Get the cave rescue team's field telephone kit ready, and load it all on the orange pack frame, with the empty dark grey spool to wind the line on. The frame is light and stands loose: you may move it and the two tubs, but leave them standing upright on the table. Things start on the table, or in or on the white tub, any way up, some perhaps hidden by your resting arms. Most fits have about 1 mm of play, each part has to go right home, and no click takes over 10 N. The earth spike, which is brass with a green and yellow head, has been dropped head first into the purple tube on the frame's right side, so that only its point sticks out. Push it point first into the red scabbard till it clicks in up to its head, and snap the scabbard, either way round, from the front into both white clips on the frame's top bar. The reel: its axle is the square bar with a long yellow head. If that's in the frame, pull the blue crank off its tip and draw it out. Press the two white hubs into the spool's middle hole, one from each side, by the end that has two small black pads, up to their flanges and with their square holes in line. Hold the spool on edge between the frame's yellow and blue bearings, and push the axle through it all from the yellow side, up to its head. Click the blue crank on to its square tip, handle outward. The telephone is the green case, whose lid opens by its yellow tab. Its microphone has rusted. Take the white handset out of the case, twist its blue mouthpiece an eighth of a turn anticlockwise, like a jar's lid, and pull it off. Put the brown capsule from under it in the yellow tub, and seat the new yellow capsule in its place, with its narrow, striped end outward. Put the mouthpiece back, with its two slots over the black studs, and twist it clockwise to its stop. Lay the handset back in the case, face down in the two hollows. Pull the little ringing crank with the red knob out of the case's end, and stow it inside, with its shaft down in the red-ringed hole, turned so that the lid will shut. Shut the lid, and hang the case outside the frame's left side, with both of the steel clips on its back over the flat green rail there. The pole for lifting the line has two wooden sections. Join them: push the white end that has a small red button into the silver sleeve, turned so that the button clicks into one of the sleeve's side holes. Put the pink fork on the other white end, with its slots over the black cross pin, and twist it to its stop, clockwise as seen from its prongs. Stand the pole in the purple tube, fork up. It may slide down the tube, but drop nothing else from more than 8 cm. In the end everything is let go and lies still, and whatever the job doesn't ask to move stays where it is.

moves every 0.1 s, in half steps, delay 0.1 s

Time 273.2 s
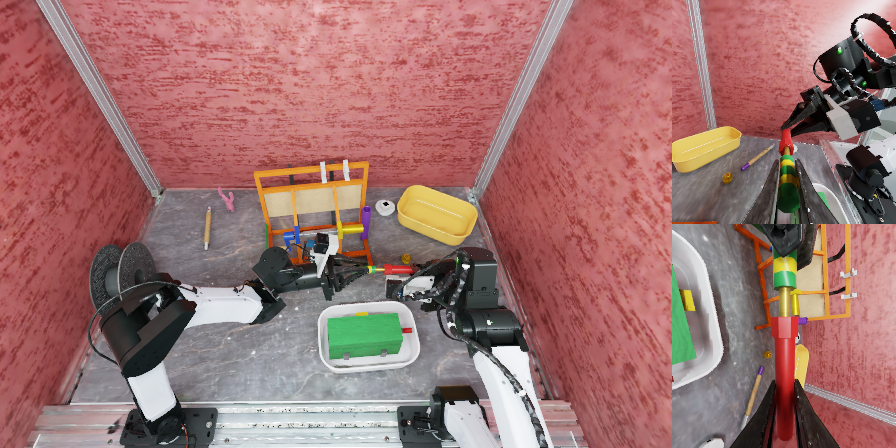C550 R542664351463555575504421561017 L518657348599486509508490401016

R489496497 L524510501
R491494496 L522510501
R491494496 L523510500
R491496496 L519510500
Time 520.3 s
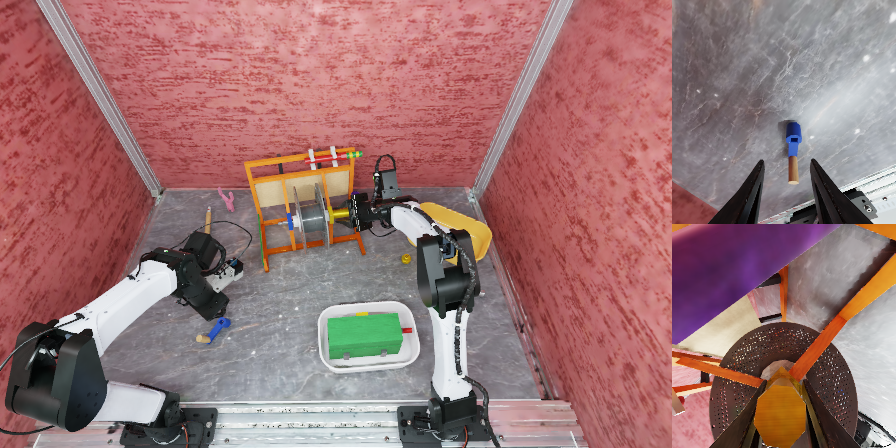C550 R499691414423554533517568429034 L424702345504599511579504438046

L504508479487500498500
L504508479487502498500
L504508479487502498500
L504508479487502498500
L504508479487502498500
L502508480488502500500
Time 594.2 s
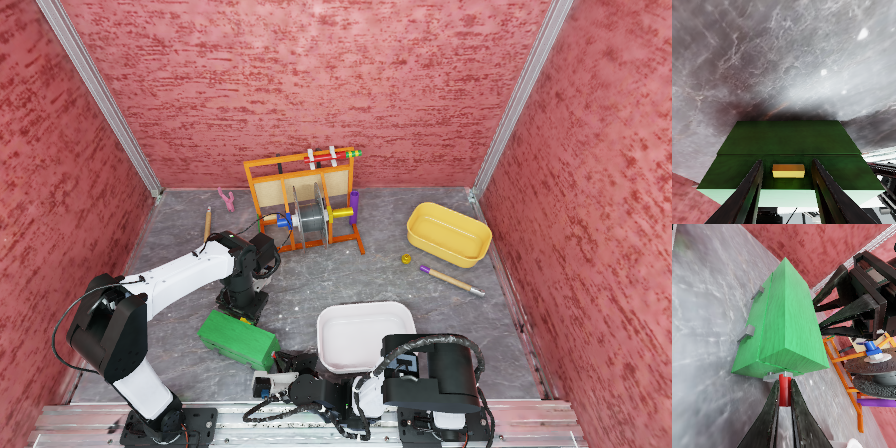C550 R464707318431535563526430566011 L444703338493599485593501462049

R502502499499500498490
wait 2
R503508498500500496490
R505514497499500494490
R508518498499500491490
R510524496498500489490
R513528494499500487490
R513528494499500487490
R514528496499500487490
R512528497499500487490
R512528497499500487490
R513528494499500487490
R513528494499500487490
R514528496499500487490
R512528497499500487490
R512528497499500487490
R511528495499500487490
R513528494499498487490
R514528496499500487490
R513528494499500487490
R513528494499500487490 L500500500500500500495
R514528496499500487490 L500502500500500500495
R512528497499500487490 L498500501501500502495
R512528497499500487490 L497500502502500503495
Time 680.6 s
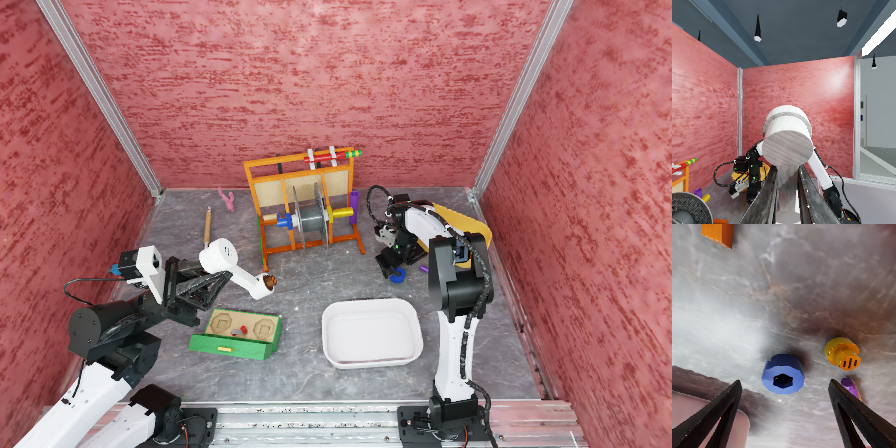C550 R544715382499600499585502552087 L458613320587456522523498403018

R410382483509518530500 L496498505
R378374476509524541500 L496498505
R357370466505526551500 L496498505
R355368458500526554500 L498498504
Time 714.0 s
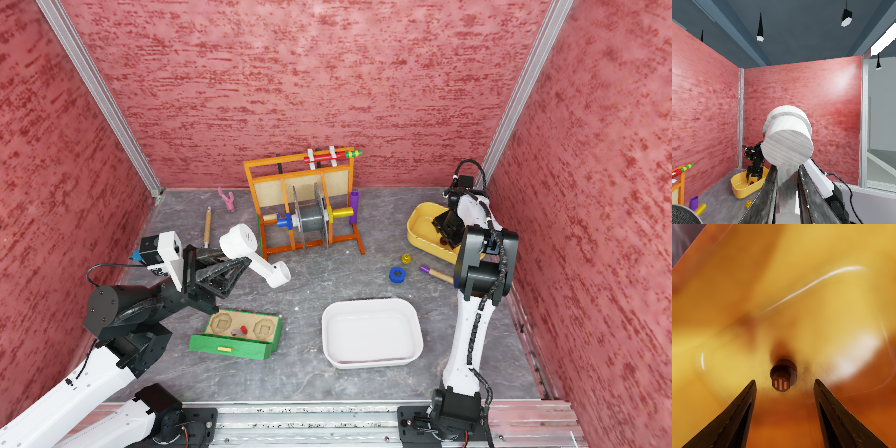C550 R585717411505597523549518415058 L466609324587456523525497403018

R497440495
R495418496
R467402499507494500500
R438392498508488502500
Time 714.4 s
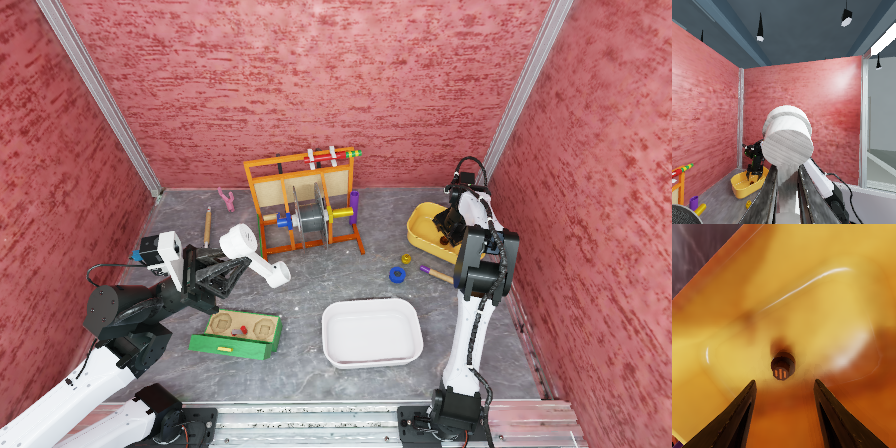C550 R585714410505598521549516414058 L466609324587456523525497403018

R393386493508480502500
R355378493508472505500
R351416460491466505500
R366456427474464504500
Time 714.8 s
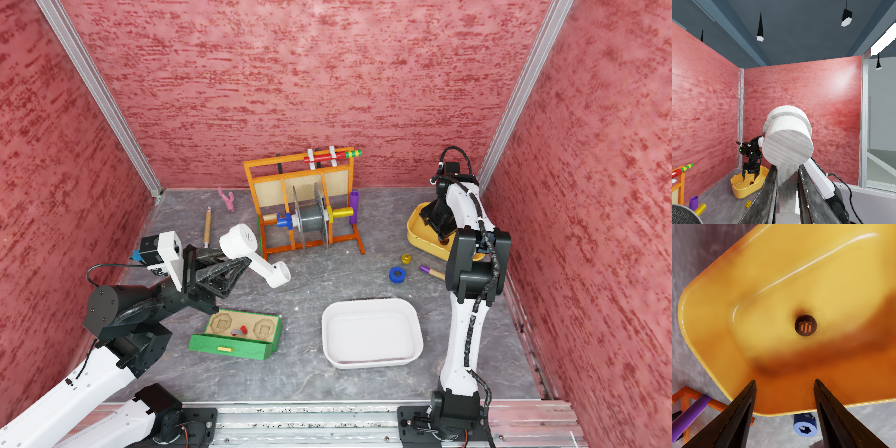C550 R570704410502598521558516420058 L466609324587456523525497403018

R410494407462472502481
R444510405458476500481
R475504433469484500489
R487500456479490501500
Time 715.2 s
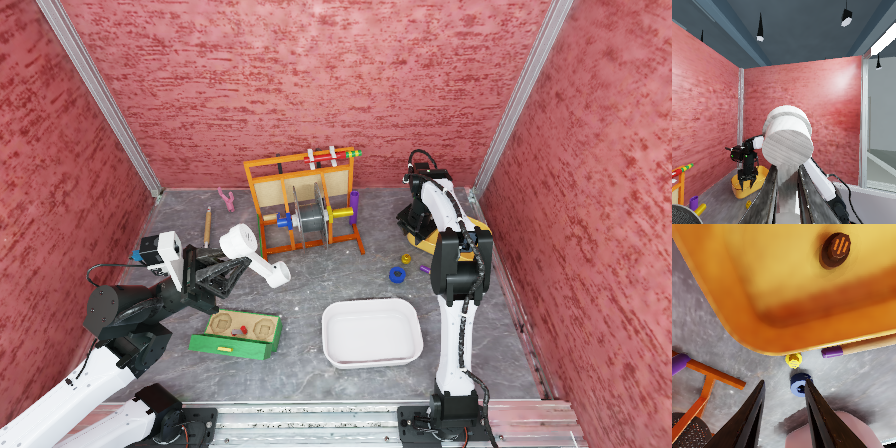C550 R555703399500600505568504427040 L466609324587456523525497403018

R494498475489492502500
R493498485492494502500
R495498491497494502500
R493498493497496502500
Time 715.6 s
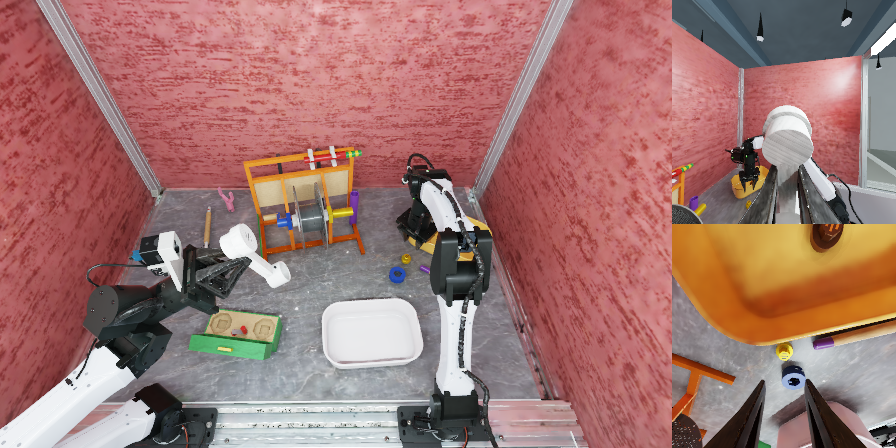C550 R555703396500600500570500428039 L466609324587456523525497403018

R494498494
R494498494
R494498494
R494498494
R494498494
R494498494
R494498494
R495498496
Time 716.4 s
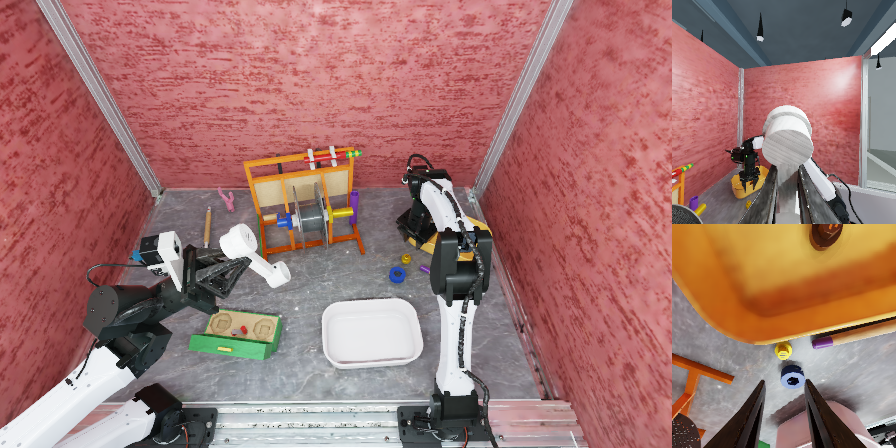C550 R555703396500600499570499429039 L466609324587456523525497403018

R496498498
R494498499
R494498499
R494498499
R494498499
R494498499
R494498499
R496498500
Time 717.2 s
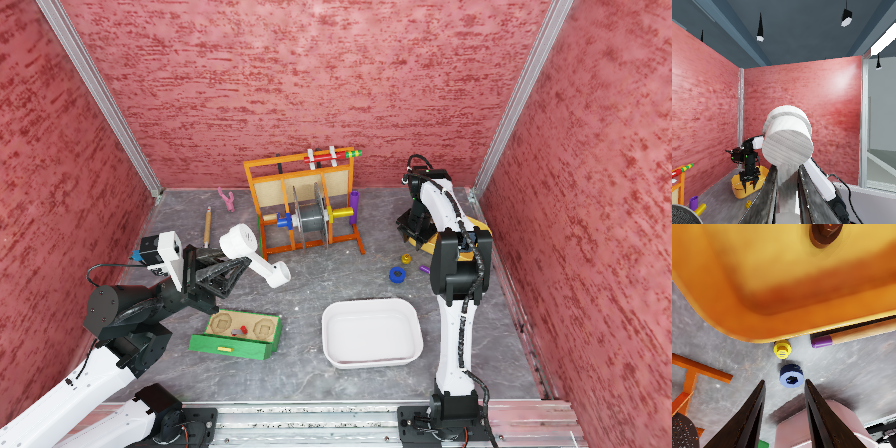C550 R555703395500600498570499429039 L466609324587456523525497403018

hold
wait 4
R497522502
R497544502
R496560500
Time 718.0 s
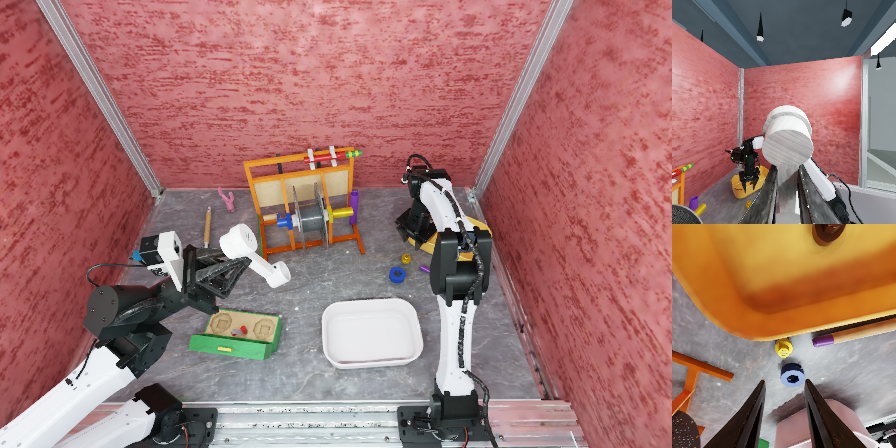C550 R554704395499600499571500429039 L466609324587456523525497403018

R497550499
R498544504
R499540506
R500544500
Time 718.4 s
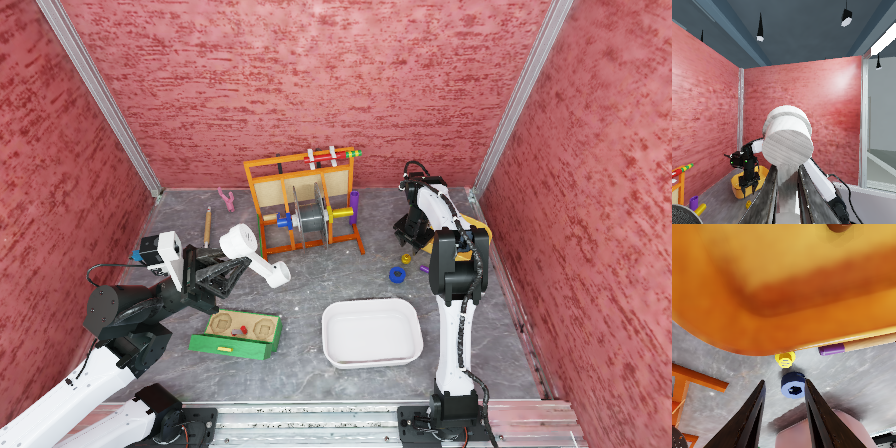C550 R553710395499600499571499430039 L466609324587456523525497403018

R500540500
R500536500
R502536499
R501536494
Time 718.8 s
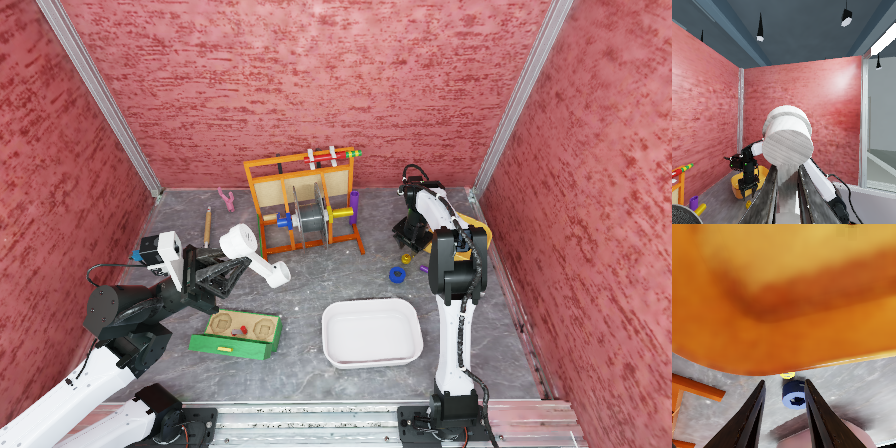C550 R553713396499600499571500430039 L466609324587456523525497403018

R501536494
R501534494
R502530496
R501524494
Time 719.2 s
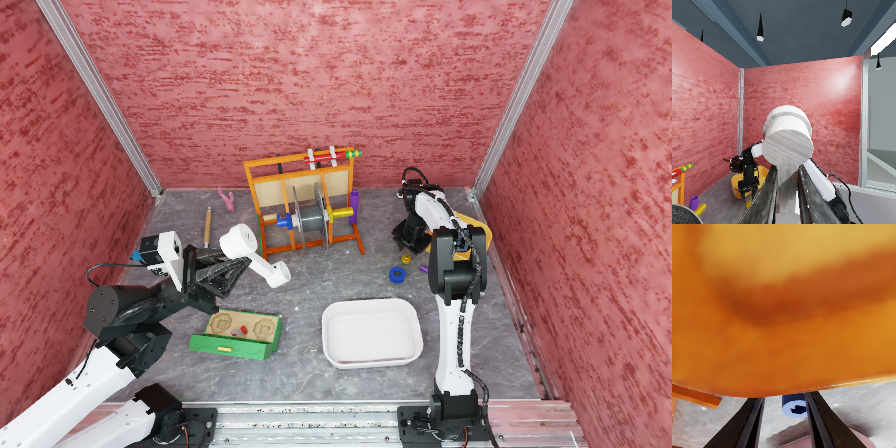C550 R553716396499600499571500430039 L466609324587456523525497403018

R501520494
R500518493
R500518493
R502518492
R502518492
R502518492
R502518492
R502518492
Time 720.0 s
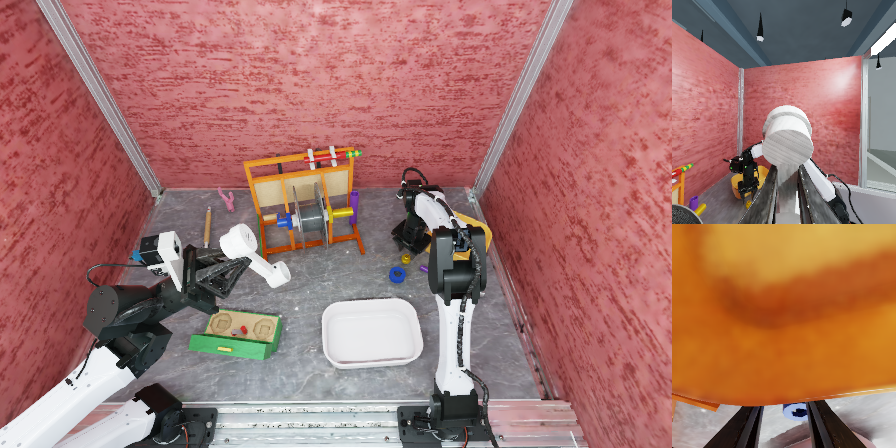C550 R553717396499600500571500430039 L466609324587456523525497403018

R500516493
R501510497
R502506499
hold
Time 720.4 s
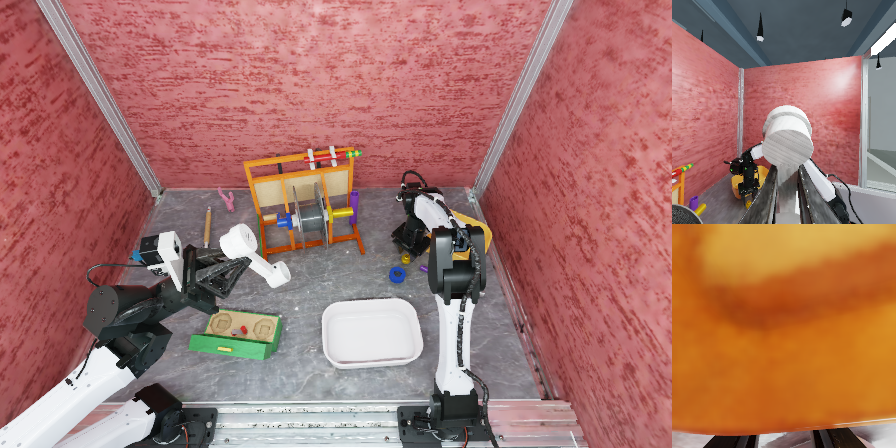C550 R553719395499600498571499430039 L466609324587456523525497403018

hold
hold
hold
hold
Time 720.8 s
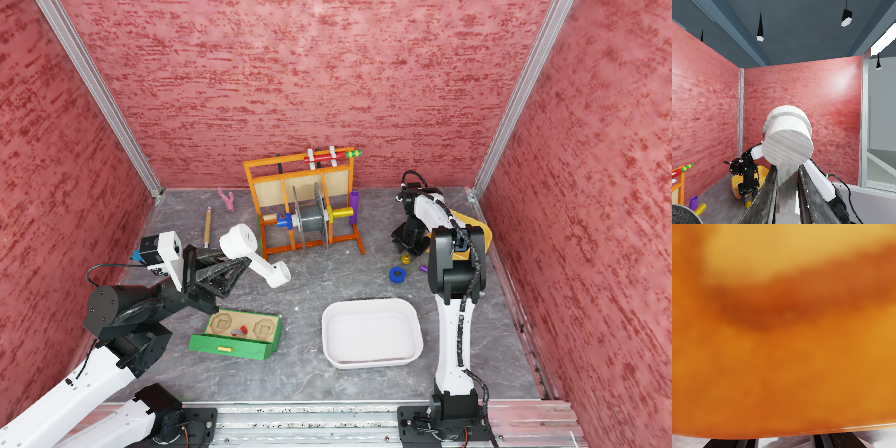C550 R553719395499600499571500430039 L466609324587456523525497403018

R502500499498502501467
R500498500500500500467
R500498500500500500485
R500498500500500500491
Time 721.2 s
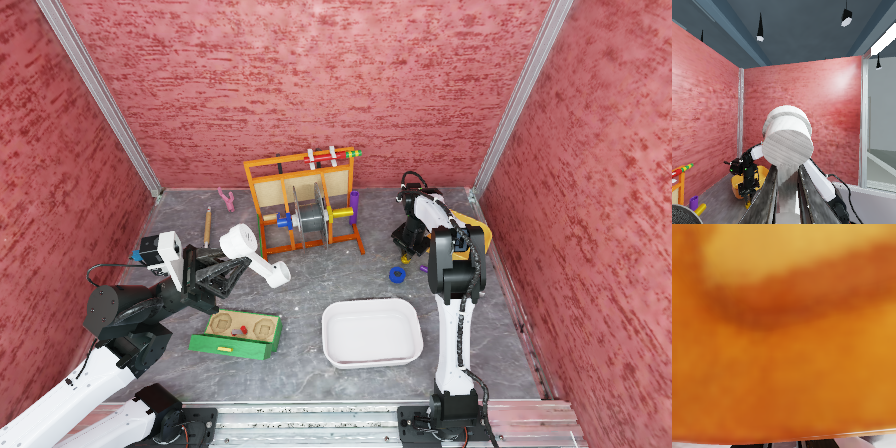C550 R553719395499600498571499430016 L466609324587456523525497403018

R500498500500500500491
R500498500500500500491
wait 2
R500480500
R500460500
R500442500
R501426506
R500422504
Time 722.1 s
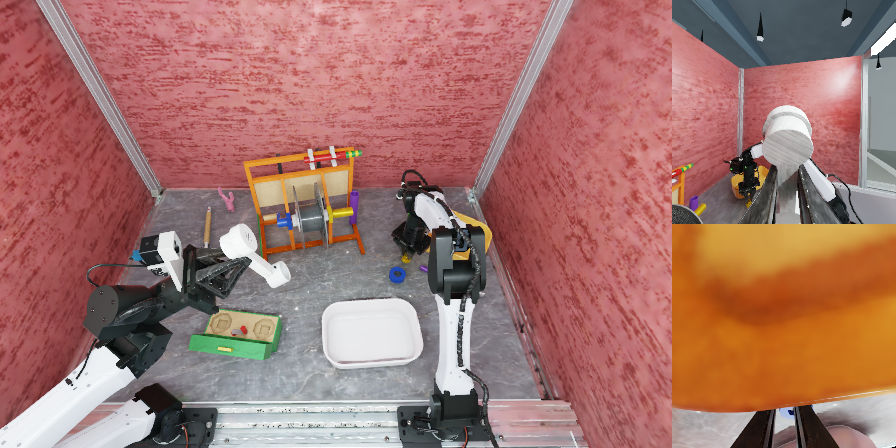C550 R553716395499600497571498430016 L466609324587456523525497403018

R502422499
R501440497
R502456496
R502468496
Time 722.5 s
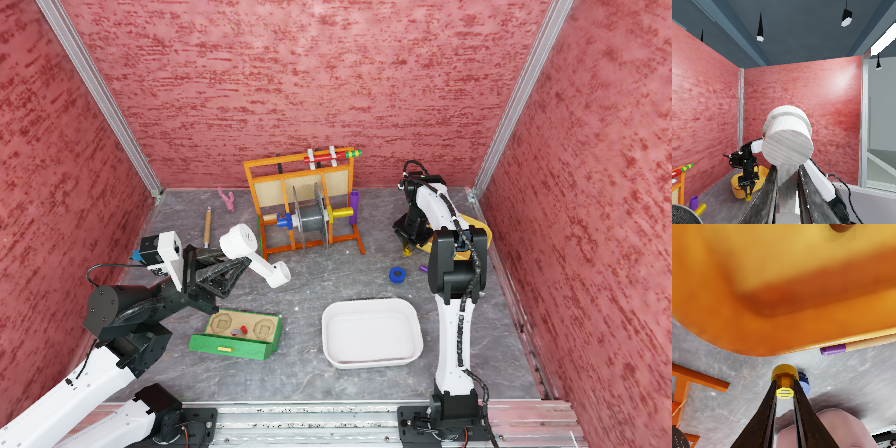C550 R553709396499600497571499430016 L466609324587456523525497403018

R502472499
R502472503
R500472504
R501472506
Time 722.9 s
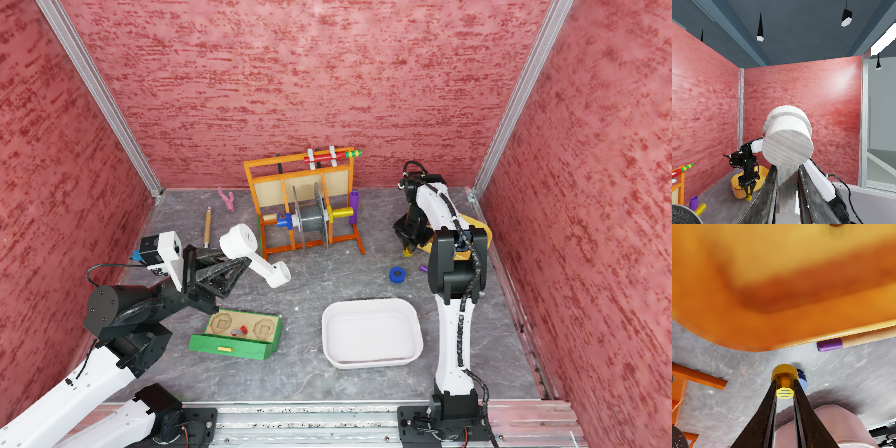C550 R553708395499600496571497430016 L466609324587456523525497403018

R500472507
R501472506
R501472506506500501490
R501472506506500501490
R500472507506500501490
R501474509507500500490
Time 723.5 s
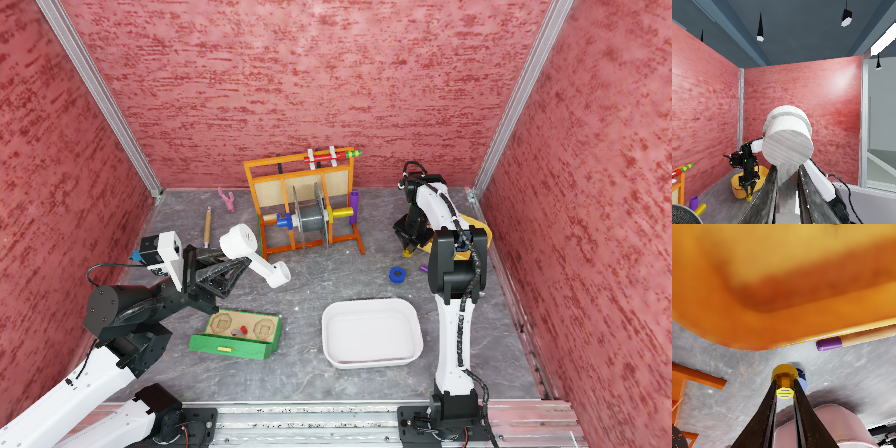C550 R553708394499600495571497430016 L466609324587456523525497403018

R501474509507500500490
R501474509507500500490
R501474509507500500490
R471452506512494509490 L485502502502504499490
R439430504518490517490 L469504503504506500490
R402400497523482530490 L460508499506510501490
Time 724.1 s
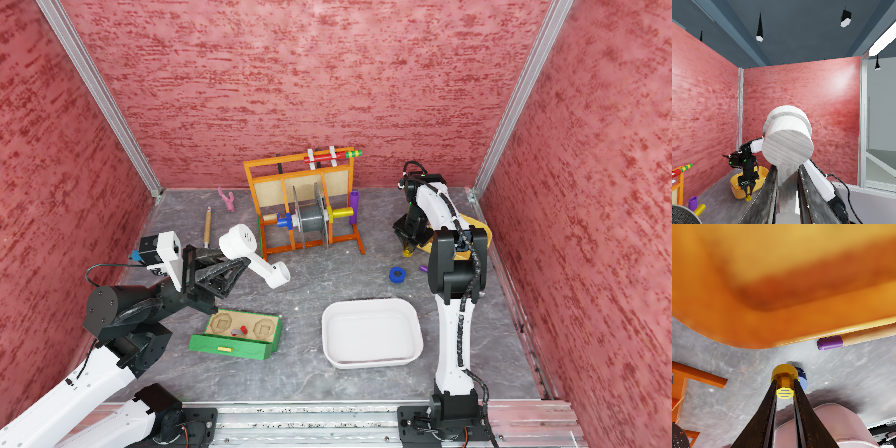C550 R552708394498600495571498430016 L465609324587456523525497403018

R377370491530478538490 L462510488507514503490
R368352480533474543490 L480506479507514503490
R371352469532474544490 L493504481505514504490
R375362457527472544490 L502502485502510503490
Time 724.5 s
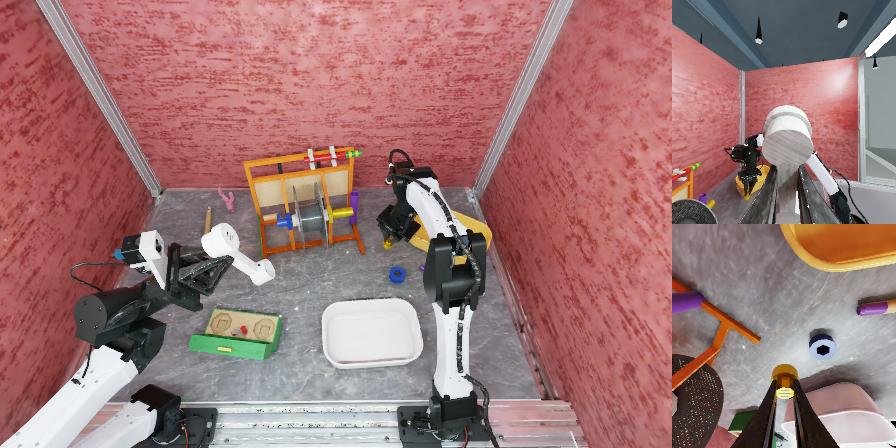C550 R534694393482598505577517438016 L459610325587455520523500403018

R380368449524470546490 L501504494
R384370440524468546490 L501504502
R388366432524466546490 L501504502
R394360422524466546490 L500504504
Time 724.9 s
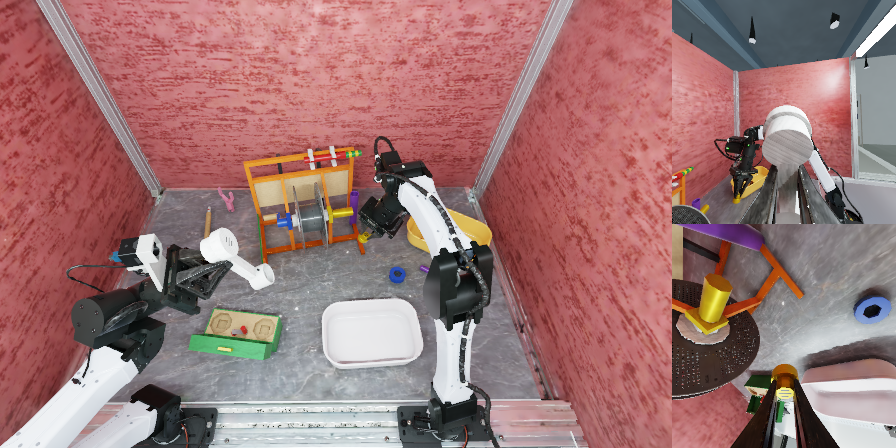C550 R516678385462592509579537451016 L459610323588455517520502402018

R396356418525464548490 L500504504
R405358406523462549490 L500504504
R412360399521462550490 L500504504
R421362391521460550490 L500504504
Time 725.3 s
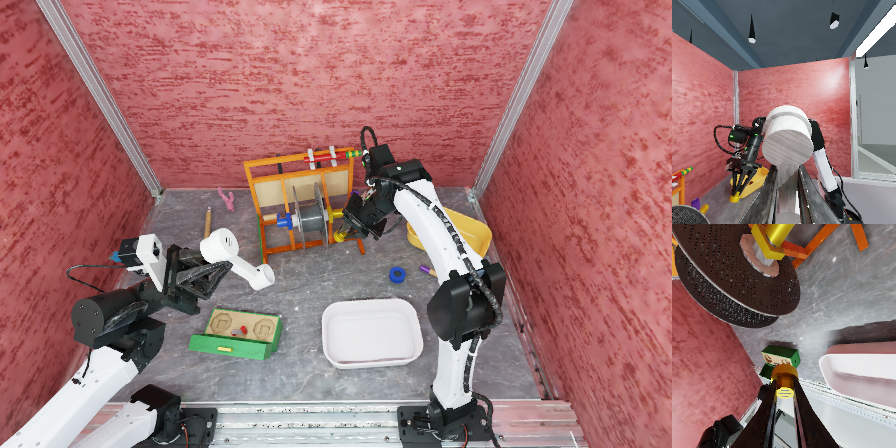C550 R501661373443582508576556467016 L459610323588456517519502402018

R426360386521458550490 L500504504
R436360380521458550490 L500504504
R444360375521456550490 L500504504
R457364369520456551490 L500504504
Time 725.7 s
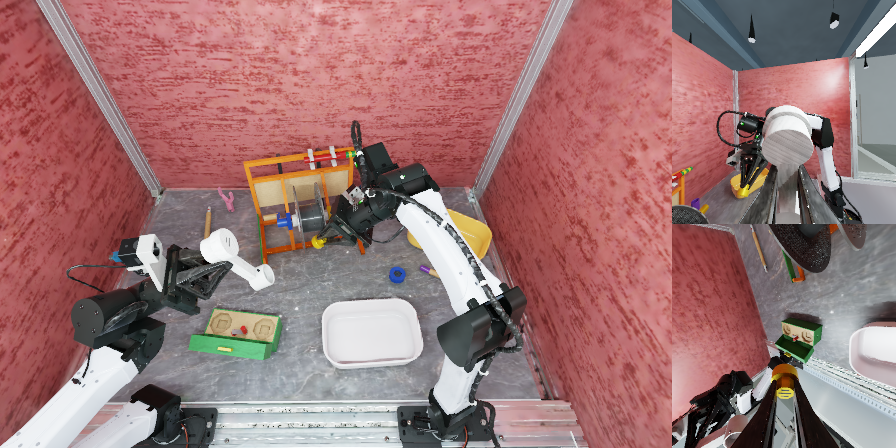C550 R490645356427568500567572483016 L459610323588456517519502402018

R465366367519456550490 L500504504
R473384376517460546490 L500504504
R477400390516464542490 L500502504
R474432422514474531490 L500502504
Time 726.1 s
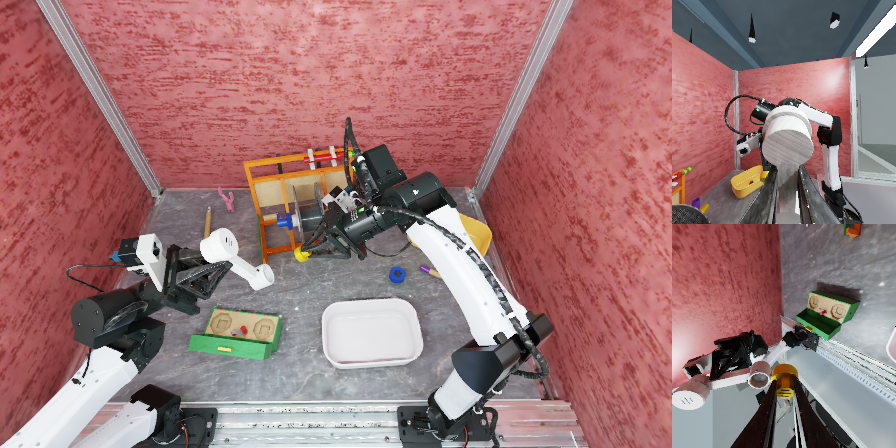C550 R484630338417554488555584497016 L459610323588456517519502402018

R467454450513482525490 L502502503
R473466475513490520490 L502502503
R484468489510494517490
R496460493513496518490
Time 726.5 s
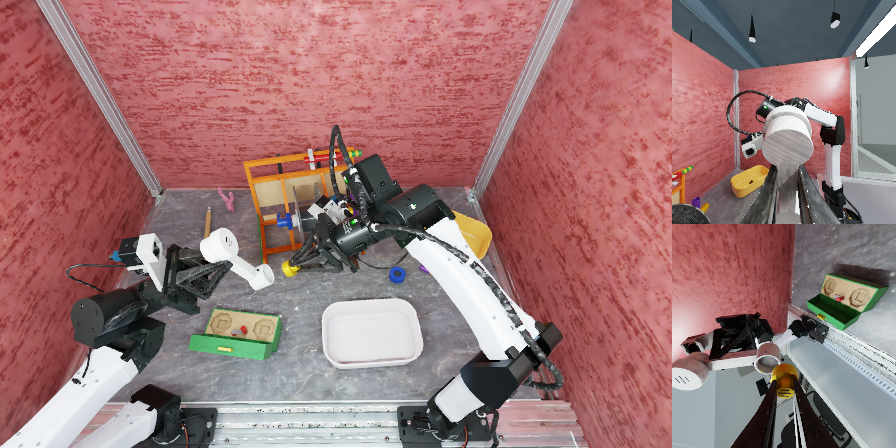C550 R480628330415549482550587501016 L459610323588456517519501402018

R499458491515496517490
R499458491515496517490
R500460488515494517490
R500460488514494515490
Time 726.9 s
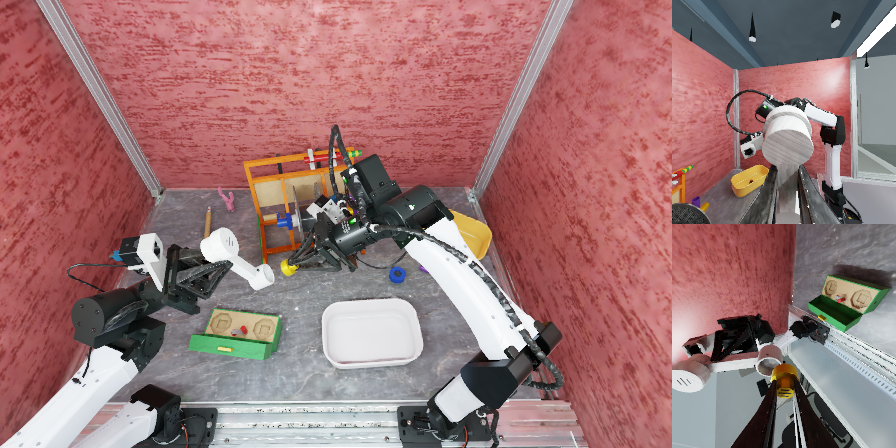C550 R480628331415549482549587501016 L459611323588456517519501402018

R502460487514494515490
R502460487514494515490
R502460487514494515490
R502460487514494515490
R502460487514494515490
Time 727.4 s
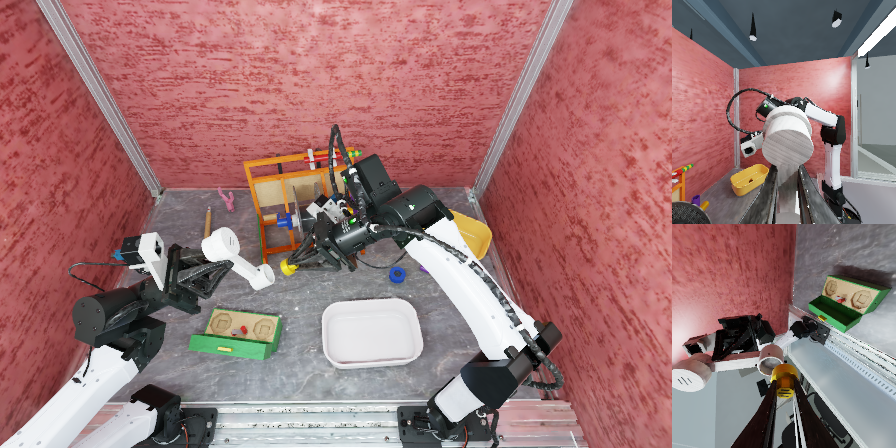C550 R480628331414548482549587501016 L459611324588457517519500402018

R501462490514496515490
R502468492512496512490
R500480496508498509490
R498492501505498504490
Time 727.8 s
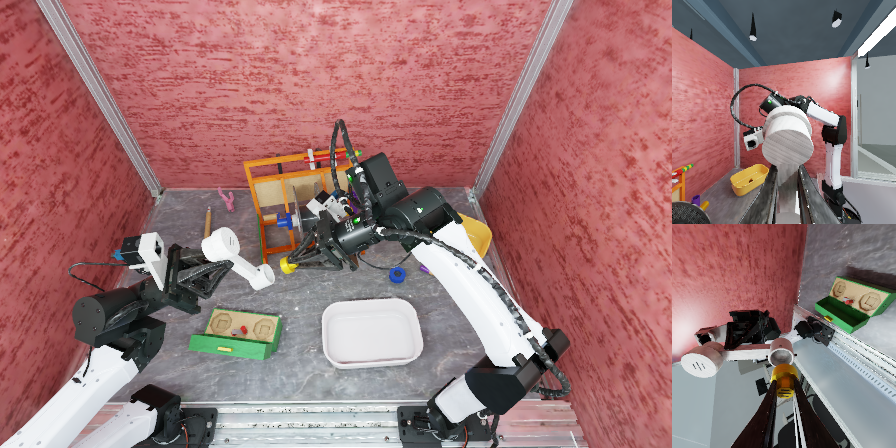C550 R480624329412545483545589505016 L459611324588457517519500402018

R498496504
hold
hold
hold
hold
